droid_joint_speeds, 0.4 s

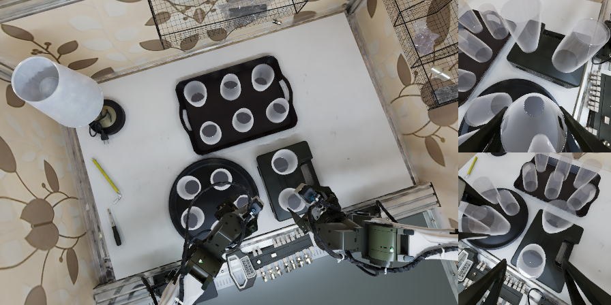R joints 69 53 50 -55 24 33, 149 -118 199, 56 32 -77, 47 -88 -2, 83. L joints -54 64 39 -23 7 10, 171 40 140, 30 -61 -74, -91 -41 -3, 75. Camera 254 64 974, 11 -3 -99, -29 -96 0

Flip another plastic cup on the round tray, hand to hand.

[-0.42, -0.21, -0.07, 0.44, -0.60, 0.35, 0.00, 0.30, -0.17, 0.06, 0.12, 0.48, -0.66, 0.65]
